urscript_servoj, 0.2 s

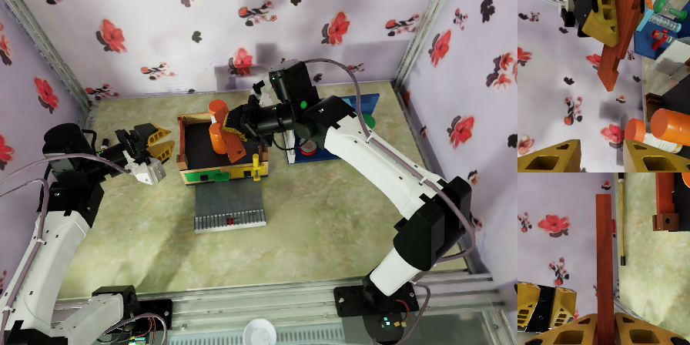R joints 33 93 91 -31 -36 63, 328 28 308, 23 86 -45, -3 -46 -89, 7. L joints -2 60 49 -1 56 80, 302 158 320, 53 -84 -12, -36 -9 -93, 24. Camera -117 -19 841, 52 -2 -85, -7 -100 -2
servoj([0.5847, 1.6251, 1.5814, -0.5409, -0.6316, 1.1000]) # right
rq_move(236) # right
servoj([-0.0433, 1.0452, 0.8595, -0.0206, 0.9833, 1.3920]) # left
rq_move(189) # left

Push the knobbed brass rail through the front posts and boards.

servoj([0.5670, 1.8387, 1.9237, -0.9770, -0.2242, 0.7114]) # right
rq_move(255) # right
servoj([0.0853, 0.9241, 0.8928, -0.5181, 0.8161, 1.2994]) # left
rq_move(173) # left
